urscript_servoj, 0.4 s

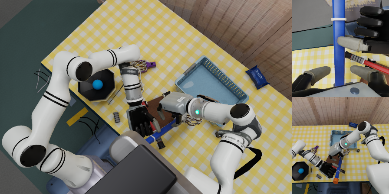R joints 112 -75 -36 -35 -135 83 -254, 342 -9 284, -58 -31 -75, -2 93 -37, 34, tips -10 72 129, -9 129 136, -15 89 80, -33 88 75, -52 93 72. L joints -82 -79 4 -49 158 93 110, 285 -12 284, 6 -92 39, -56 -35 -75, 16, tips -7 80 127, -5 122 135, 5 90 80, 22 91 75, 41 97 72. Camera 210 -18 1110, 17 16 -97, 67 -74 0
servoj([1.9531, -1.3051, -0.6197, -0.6133, -2.3548, 1.4571, -4.4260]) # right
rq_move(167) # right
set_thumb([-0.010, 0.072, 0.129]) # right
set_index([-0.009, 0.129, 0.136]) # right
set_middle([-0.015, 0.089, 0.080]) # right
set_ring([-0.033, 0.088, 0.075]) # right
set_little([-0.052, 0.093, 0.072]) # right
servoj([-1.4398, -1.3811, 0.0752, -0.8534, 2.7510, 1.6275, 1.9245]) # left
rq_move(212) # left
set_thumb([-0.007, 0.080, 0.127]) # left
set_index([-0.005, 0.122, 0.135]) # left
set_middle([0.005, 0.090, 0.080]) # left
set_ring([0.022, 0.091, 0.075]) # left
set_little([0.041, 0.097, 0.072]) # left

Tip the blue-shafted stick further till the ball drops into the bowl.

servoj([1.9685, -1.2899, -0.6222, -0.6852, -2.3634, 1.4151, -4.4820]) # right
rq_move(155) # right
set_thumb([-0.010, 0.073, 0.129]) # right
set_index([-0.009, 0.128, 0.136]) # right
servoj([-1.4576, -1.3829, 0.1212, -0.8532, 2.7103, 1.6361, 1.9435]) # left
rq_move(255) # left
set_index([-0.005, 0.121, 0.134]) # left
